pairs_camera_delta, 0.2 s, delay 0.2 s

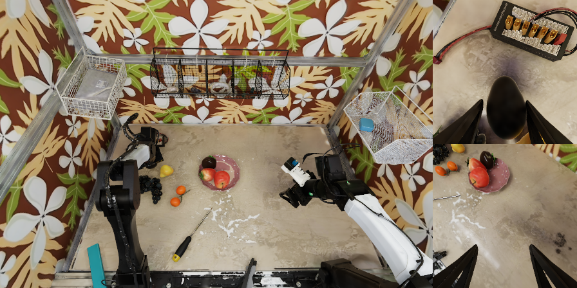R 263 159 796, -42 17 89, 73 -52 44, 83. L -308 78 1019, -24 25 94, 88 -35 32, 68. Camera 885, 1 -63 -78

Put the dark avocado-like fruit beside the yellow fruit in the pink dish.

R: grip=+1 | L: position x=+0 y=+6 z=+13 rotation rx=-1.3 ry=+0.2 rz=+1.1 grip=-18
